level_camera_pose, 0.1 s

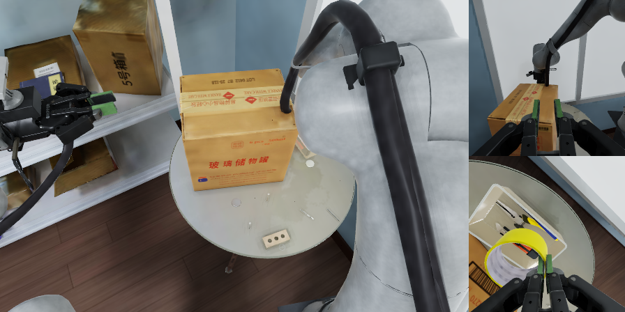R 298 712 598, 0 100 0, 95 0 -32, 7. L -231 418 389, 95 0 31, 31 0 -95, 25. Camera 838, 1 84 55, 100 -1 0
R575678399500600500595500468007 L442605347595500531531500405025

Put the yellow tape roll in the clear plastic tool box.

R575678400500600500595500468000
